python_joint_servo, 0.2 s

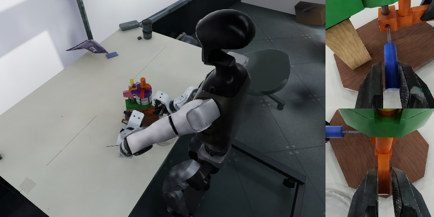R joints -12 -12 44 -21 43 43 -54, 252 1 53, 75 18 -64, 23 -97 -1, 10. L joints -59 50 -114 38 -64 -51 -24, 283 80 52, 30 -83 -46, -95 -23 -21, 12. Camera -109 506 825, 34 -54 -77, -84 -53 0
right.servo_j([-0.210, -0.213, 0.766, -0.370, 0.753, 0.758, -0.942])
right.gripper.move(0.010)
left.servo_j([-1.025, 0.875, -1.998, 0.655, -1.114, -0.888, -0.414])
left.gripper.move(0.012)

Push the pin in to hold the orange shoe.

right.gripper.move(0.000)
left.servo_j([-1.028, 0.875, -2.000, 0.648, -1.110, -0.883, -0.407])
left.gripper.move(0.000)
